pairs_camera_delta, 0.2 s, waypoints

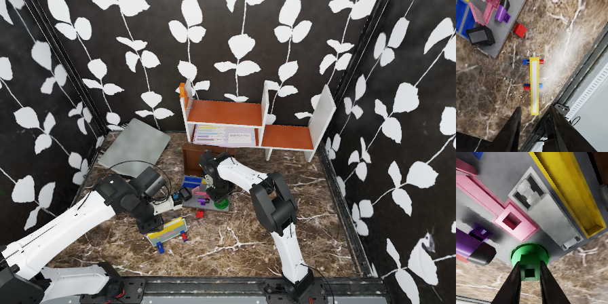R -28 198 936, -1 65 76, 78 -47 41, 26. L -229 232 739, 16 57 81, 46 68 -57, 44. Camera 882, 2 -65 -76

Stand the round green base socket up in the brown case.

R: position x=-13 y=-13 z=+10 rotation rx=+2.4 ry=-1.1 rz=+1.0 grip=-26 | L: position x=+0 y=+0 z=+0 rotation rx=+0.1 ry=+0.0 rz=+0.0 grip=+1
